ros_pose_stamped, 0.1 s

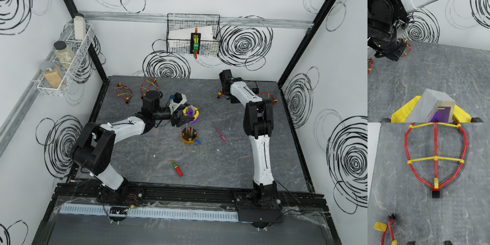R 546 -289 92, 41 -63 -66, -87 -4 -49, 24. L 321 10 229, 25 -95 -18, -97 -26 1, 66. Camera -197 24 930, 55 1 -84, 4 -100 1
right_pose: {position: {x: 0.5461, y: -0.2891, z: 0.0919}, orientation: {x: 0.595, y: -0.690, z: 0.407, w: 0.058}}
right_gripper: {position: 0.0245}
left_pose: {position: {x: 0.3207, y: 0.0104, z: 0.2292}, orientation: {x: 0.612, y: -0.466, z: 0.503, w: 0.394}}
left_gripper: {position: 0.0663}

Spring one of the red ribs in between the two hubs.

right_pose: {position: {x: 0.5425, y: -0.3039, z: 0.0810}, orientation: {x: 0.582, y: -0.687, z: 0.425, w: 0.096}}
right_gripper: {position: 0.0238}
left_pose: {position: {x: 0.3210, y: 0.0103, z: 0.2291}, orientation: {x: 0.612, y: -0.466, z: 0.503, w: 0.394}}
left_gripper: {position: 0.0257}
